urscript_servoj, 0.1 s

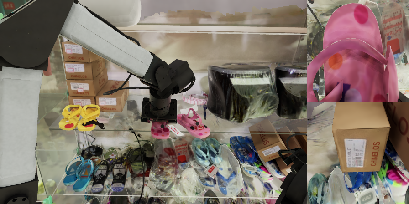R joints -57 140 29 79 -58 24, 300 -469 -121, 96 9 -28, -16 -65 -75, 82. L joints -52 105 72 -32 -29 -43, 323 -12 21, 61 0 -79, -4 -100 -3, 59. Camera -245 8 336, 92 0 -40, 1 -100 2
servoj([-0.9937, 2.4404, 0.5084, 1.3843, -1.0145, 0.4132]) # right
rq_move(41) # right
servoj([-0.9102, 1.8248, 1.2614, -0.5603, -0.5042, -0.7422]) # left
rq_move(101) # left

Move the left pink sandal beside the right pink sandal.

rq_move(43) # right
servoj([-0.9219, 1.8383, 1.2790, -0.5434, -0.4845, -0.7262]) # left
rq_move(47) # left
